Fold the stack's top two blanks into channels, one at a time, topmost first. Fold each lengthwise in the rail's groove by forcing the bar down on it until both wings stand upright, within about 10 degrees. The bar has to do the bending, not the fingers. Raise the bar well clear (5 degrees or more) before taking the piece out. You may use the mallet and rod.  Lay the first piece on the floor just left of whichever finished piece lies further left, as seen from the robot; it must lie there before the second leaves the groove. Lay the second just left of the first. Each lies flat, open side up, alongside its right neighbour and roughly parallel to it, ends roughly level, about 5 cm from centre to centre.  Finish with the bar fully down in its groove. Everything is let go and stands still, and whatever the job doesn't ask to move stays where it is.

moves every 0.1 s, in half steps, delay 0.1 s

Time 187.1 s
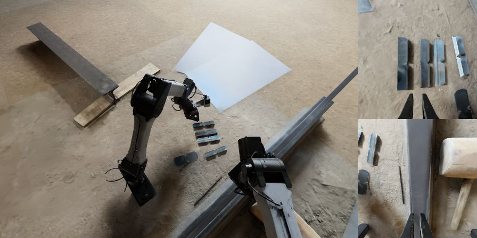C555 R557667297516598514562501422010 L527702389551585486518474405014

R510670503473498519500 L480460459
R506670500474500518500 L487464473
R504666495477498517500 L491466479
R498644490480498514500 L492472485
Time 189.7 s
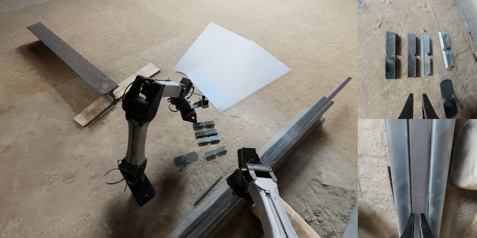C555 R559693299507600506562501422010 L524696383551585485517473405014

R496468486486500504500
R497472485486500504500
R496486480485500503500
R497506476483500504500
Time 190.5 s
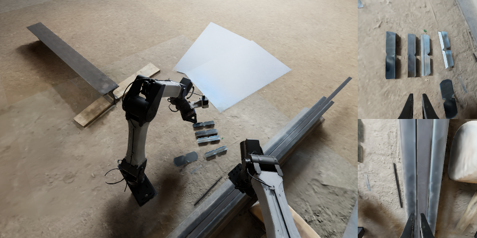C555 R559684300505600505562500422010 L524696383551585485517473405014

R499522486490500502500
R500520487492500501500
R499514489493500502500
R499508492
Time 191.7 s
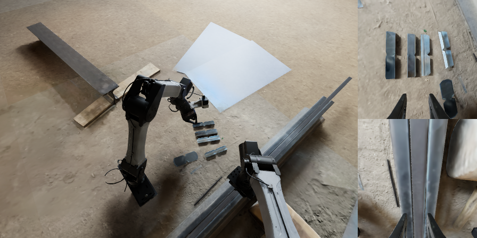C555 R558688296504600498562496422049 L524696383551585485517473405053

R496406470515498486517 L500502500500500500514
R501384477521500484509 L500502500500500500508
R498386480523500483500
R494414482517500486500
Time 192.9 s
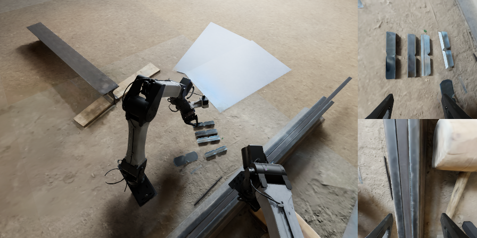C555 R559674289512599504563495422066 L524696383551585485517473405066

R497466503510502495500
R499476504508502497500
R500486506507502498500
R503496505
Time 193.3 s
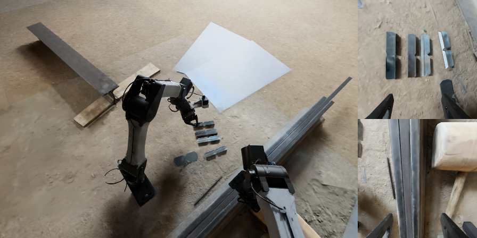C555 R558669289514599507562497422066 L524696383551585485517473405066

R500502506
R502504504
R500504503
R500504503
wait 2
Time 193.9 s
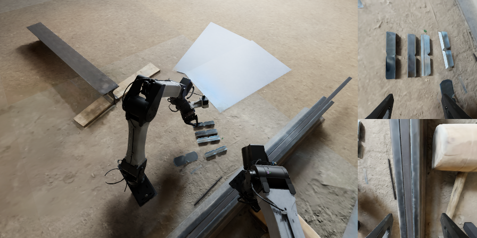C555 R558669289514599508562497422066 L524696383551585485517473405066

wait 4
R500504497
hold
R500504497
hold
hold
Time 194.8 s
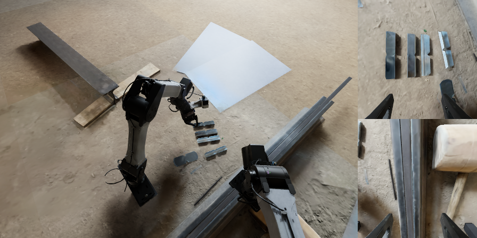C555 R558669289514599508562497422066 L524696383551585485517473405066

hold
hold
hold
hold
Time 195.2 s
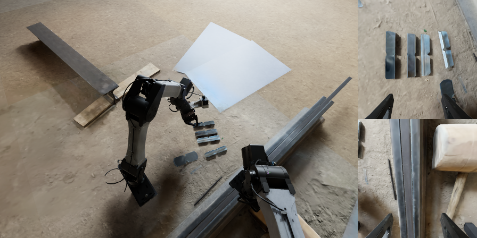C555 R558669289514599508562497422066 L524696383551585485517473405066

hold
hold
hold
hold
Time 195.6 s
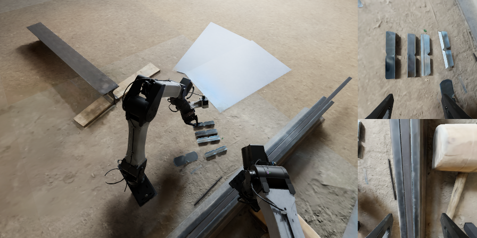C555 R558669289514599508562497422066 L524696383551585485517473405066

hold
hold
hold
hold
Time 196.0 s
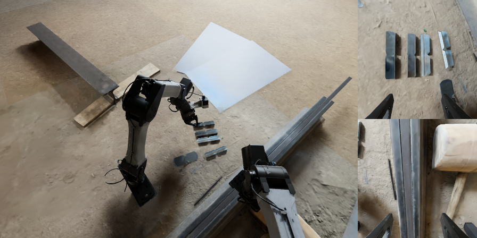C555 R558669289514599508562497422066 L524696383551585485517473405066

done
